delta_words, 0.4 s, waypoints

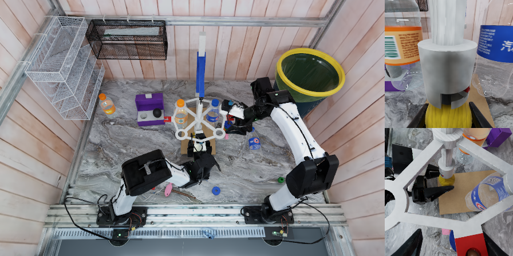R 148 714 435, -65 75 7, 11 0 99, 61. L 27 825 444, -9 6 99, 100 1 9, 44. Camera 947, 1 86 50, 100 -1 0

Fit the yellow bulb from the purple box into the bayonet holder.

R right 13 up 24 near 4 tipleft 1 open 1 L left 10 down 16 tipnear 1 ccw 2 tipleft 3 close 7
